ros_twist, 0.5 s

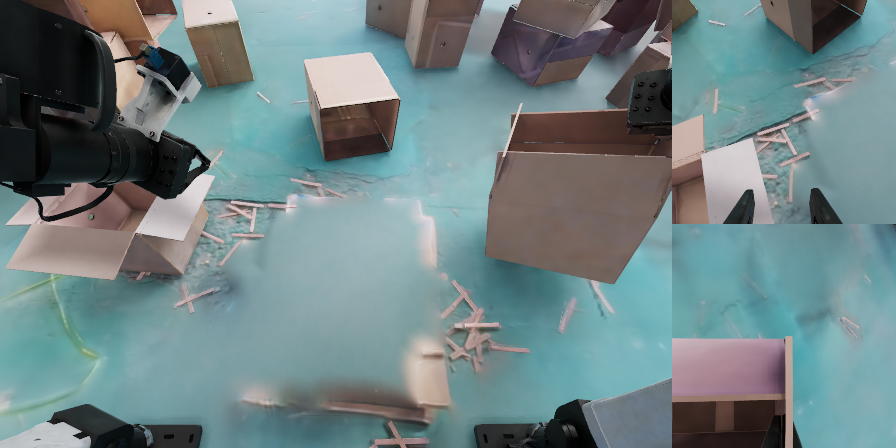R 347 -437 307, 26 -55 -80, -46 -80 39, 3. L 344 202 276, 69 -18 -70, -42 -89 -19, 37. Camera 37 -7 554, 57 1 -82, 0 -100 -2

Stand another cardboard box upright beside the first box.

right_twist: {linear: {x: -0.011, y: 0.133, z: 0.034}, angular: {x: 0.37, y: -0.19, z: 0.05}}
right_gripper: {position: 0.000}
left_twist: {linear: {x: 0.000, y: 0.000, z: 0.000}, angular: {x: 0.00, y: 0.00, z: 0.00}}
left_gripper: {position: 0.038}
